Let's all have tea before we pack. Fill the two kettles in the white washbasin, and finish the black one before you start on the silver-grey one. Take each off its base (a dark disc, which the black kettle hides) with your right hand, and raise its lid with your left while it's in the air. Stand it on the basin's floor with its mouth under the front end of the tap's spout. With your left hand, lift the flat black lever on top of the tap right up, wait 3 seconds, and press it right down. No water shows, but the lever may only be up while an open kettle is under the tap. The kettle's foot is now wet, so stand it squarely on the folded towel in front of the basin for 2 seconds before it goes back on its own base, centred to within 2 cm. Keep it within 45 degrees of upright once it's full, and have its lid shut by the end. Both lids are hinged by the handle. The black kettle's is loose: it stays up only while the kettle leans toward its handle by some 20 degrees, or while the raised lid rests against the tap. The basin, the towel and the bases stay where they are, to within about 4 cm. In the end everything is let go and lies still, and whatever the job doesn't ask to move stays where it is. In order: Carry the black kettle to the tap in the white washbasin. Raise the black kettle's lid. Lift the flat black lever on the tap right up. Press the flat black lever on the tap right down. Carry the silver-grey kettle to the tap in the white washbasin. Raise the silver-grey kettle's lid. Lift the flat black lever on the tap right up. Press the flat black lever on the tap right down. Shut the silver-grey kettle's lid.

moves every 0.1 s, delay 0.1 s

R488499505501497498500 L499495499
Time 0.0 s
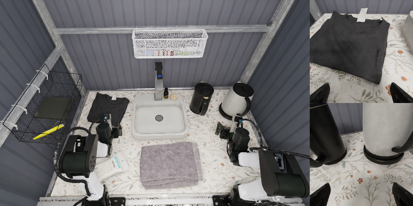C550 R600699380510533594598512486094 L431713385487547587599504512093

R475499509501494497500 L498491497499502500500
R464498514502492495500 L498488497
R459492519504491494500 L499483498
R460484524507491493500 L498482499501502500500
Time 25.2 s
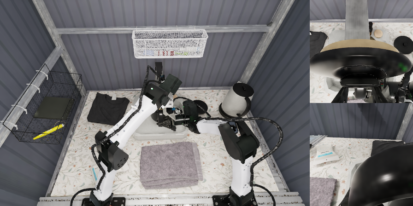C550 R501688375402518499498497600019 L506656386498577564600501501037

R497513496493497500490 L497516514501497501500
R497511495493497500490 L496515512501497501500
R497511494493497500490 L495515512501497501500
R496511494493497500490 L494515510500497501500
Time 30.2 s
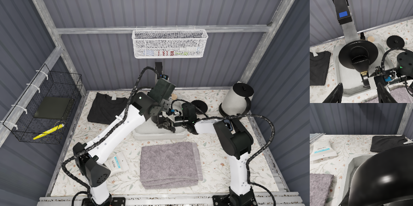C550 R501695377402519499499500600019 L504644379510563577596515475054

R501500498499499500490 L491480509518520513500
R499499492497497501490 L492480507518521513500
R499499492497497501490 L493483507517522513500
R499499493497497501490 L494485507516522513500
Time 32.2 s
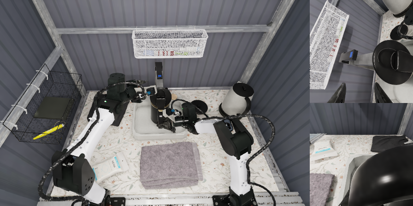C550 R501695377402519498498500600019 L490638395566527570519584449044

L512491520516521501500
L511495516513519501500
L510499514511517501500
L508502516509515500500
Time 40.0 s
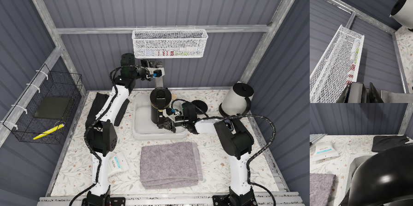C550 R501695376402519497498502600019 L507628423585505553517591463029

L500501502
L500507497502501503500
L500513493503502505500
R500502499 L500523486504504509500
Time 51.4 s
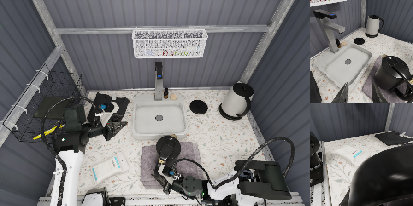C550 R497693310412517545545500589019 L467642347575535556560499420037

R502510500498500496490
R502510499498500496490
R502509499498500497490
R502509499498500497490
R502508500498500497490
R502508500498500497490
R498494498500499502490
R494480496502498506490
R495480496502498506490
R495481498502498506490
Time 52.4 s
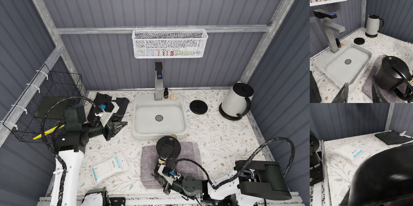C550 R497693310412517545545500589019 L467642347575535556560499420037

R495480498502498506490
R495480498502498506490
R495480498502498506490
R495480498502498507490
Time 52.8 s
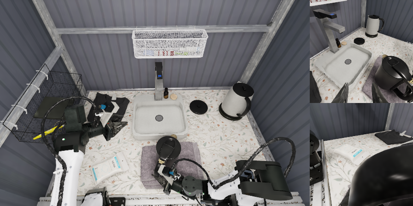C550 R497693310412518545545500589019 L467642347575535556560499420037

R494480498502498507490
R494481498502498507490
R494481498502498507490
R494481498502498507490
R494482498502498507490
R495482499502499507490
R497490501501500504490
R499496502500501501490
R500499502
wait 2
R498493502501501503490
R497486502503501506490
R496481502504501508490
R495476502505501509490
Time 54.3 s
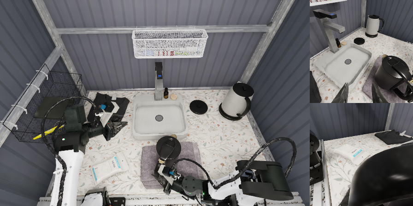C550 R497693310412518545545500589019 L467642347575535556560499420037

R496478503505501509490
R496479503505501508490
R496479503505501508490
R496481502505501507490
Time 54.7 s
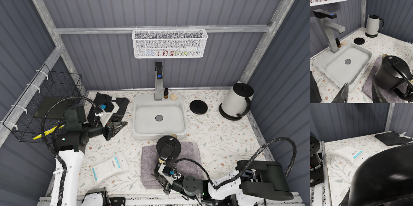C550 R497692310412516545545500589019 L467642347575535556560499420037

R496481502505501507490
R496481503505501507490
R497482503504501507490
R497484503504501506490
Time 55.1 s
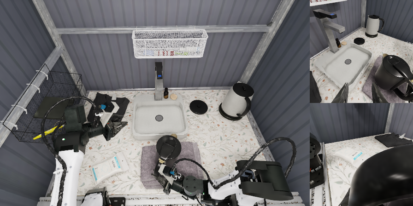C550 R496691310412514545545500589019 L467642347575535556560499420037

R497487502503501505490
R498492502502501503490
R500497501
hold
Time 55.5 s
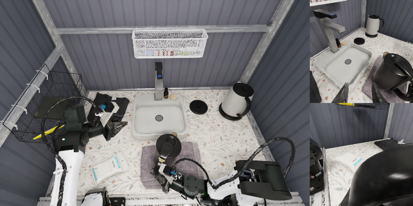C550 R495687311411508545545499589019 L467642347575535556560499420037

R501502500
R501502500
R501502500
R499489500498500497490
R497476501497499495490
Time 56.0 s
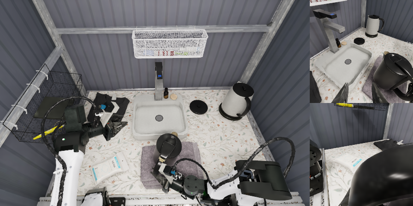C550 R495687311412508546546499589019 L467642347575535556560499420037

R500456510496499493490
R504443519494499492490
R513463528495499491490
R520492529495497488490
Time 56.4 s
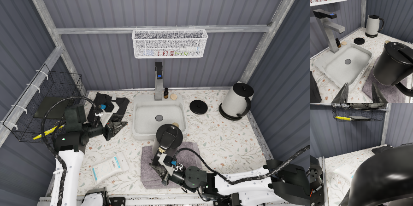C550 R495667316412505548548501588019 L467642347575535556560499420037

R523519528495494486490
R515528513494493486490
R515517510496491492490
R517505510499490497490
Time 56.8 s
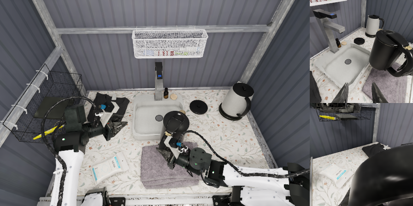C550 R502667329415514551552500586019 L467642347575535556560499420037

R522497517500489500490
R527496525501492500490
R526498523502491500490
R523499518502489499490
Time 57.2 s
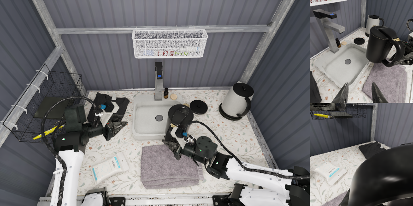C550 R510667340415515550551500586019 L467642347575535556560499420037

R521498516502488500490
R519498517501488499490
R517497519501488500490
R516494521501488500490
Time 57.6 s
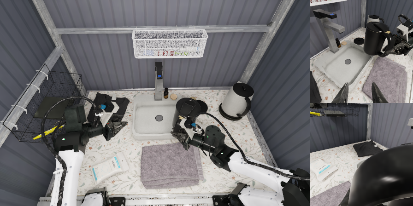C550 R520668351414516549549500587019 L467642347575535556560499420037

R516488523503488501490
R516485523504488502490
R517485523504488502490
R517487522503488501490
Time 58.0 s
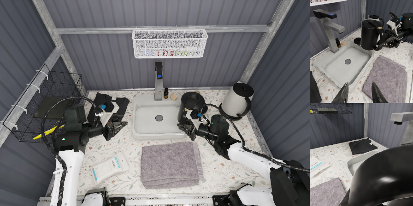C550 R528669363413518547547500588019 L467642347575535556560499420037

R517489521503488501490
R517489521502488501490
R518491521501488501490
R518492520500488501490
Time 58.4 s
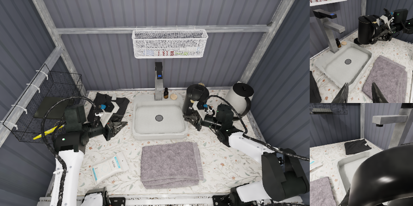C550 R537668375412517545545498589019 L467642347575535556560499420037

R519493520499488501490
R519494520499488502490
R518494519498488502490
R518495518498488502490
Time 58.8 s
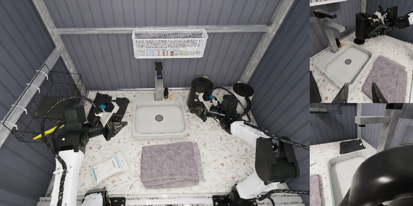C550 R545668388411517543543497590019 L467642347575535556560499420037

R519495518497488503490
R518495516497488503490
R516506513496489504490
R513517508495489504490
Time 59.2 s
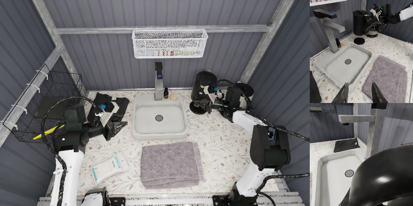C550 R553668400411517541541495591019 L467642347575535556560499420037

R506517498495489504490
R500524491494489504490
R496526486495489505490
R494517485498489505490
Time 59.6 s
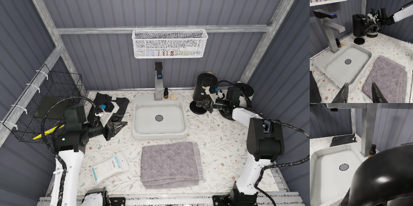C550 R557678405410519540540498592019 L467642347575535556560499420037

R494520484498490505490
R494521483498491505490
R494518482499491506490
R495518482496491506490
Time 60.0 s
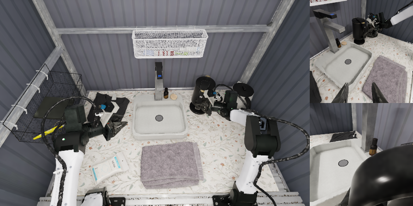C550 R557685406410519539539497592019 L467642347575535556560499420037

R494514481495491506490
R495509481494492506490
R496507482495493506490
R496506484494494505490
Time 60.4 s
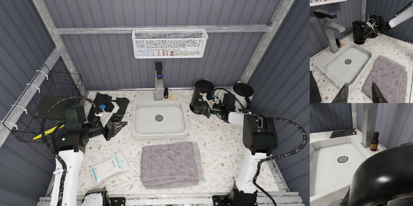C550 R557691406410519539539498592019 L467642347575535556560499420037

R497507486494495504490
R498508487493495504490
R499510488493496504490
R499511489493497503490
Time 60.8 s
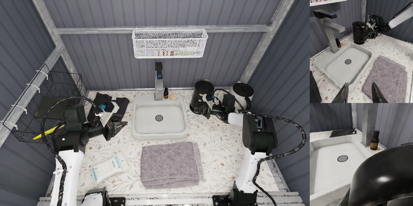C550 R557692406410519539539499592019 L467642347575535556560499420037

R499508489493497503490
R499505488494497503490
R499504488494496503490
R498504487494496504490
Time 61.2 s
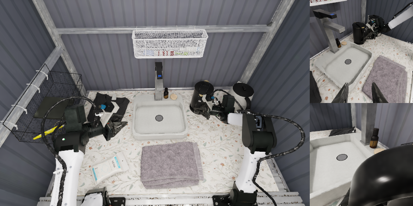C550 R557694406410520539540499592019 L467642347575535556560499420037

R498504487494496504490
R498504487494496504490
R498504487493496504490
R498503488493496504490
R497503489493497503490
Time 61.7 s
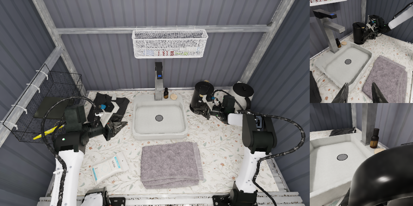C550 R558694406410519539539499592019 L467642347575535556560499420037

R497504491494498502490
R497504492494498502490
R498504494494499501490
R498504495494499501490
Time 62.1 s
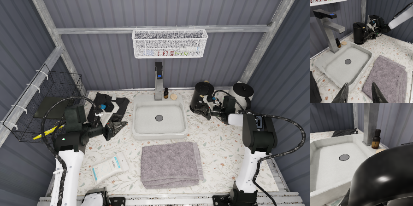C550 R558693405409518537538499593019 L467642347575535556560499420037

R499504496494500501490
R499505496494500501490
R499504497494500500490
R499505497495501500490
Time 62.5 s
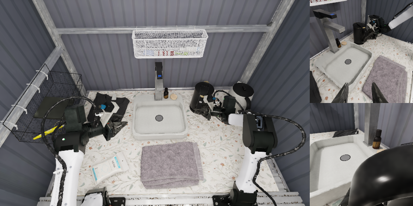C550 R558693404409518536537500593019 L467642347575535556560499420037

R500505498495501500490
R500505499496501500490
R500505499496501501490
R500505500496501501490
R500504500496501501490
R500504500496501501490
R500504500496501500490
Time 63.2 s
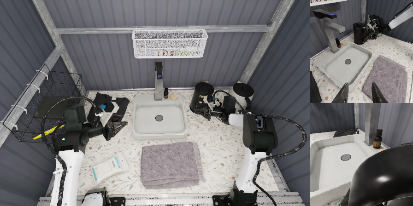C550 R558693404408518536537501593019 L467642347575535556560499420037

R500504499496501500490
R500502501499501500514
R501499503502501499508
R501496505506501498531
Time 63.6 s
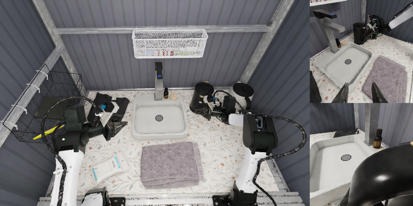C550 R558694403408518536537504593024 L467642347575535556560499420037

R502489509515501496522
R513487506517500495513
R524486501517500495500
R536484496516501495500
